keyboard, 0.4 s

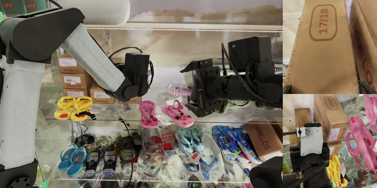R 137 193 487, -51 33 80, 17 94 -28, 97. L -89 210 670, -47 5 88, 0 100 -6, 57. Camera 336, 1 40 92, 100 -2 0

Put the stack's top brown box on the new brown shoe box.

L> r1 x11
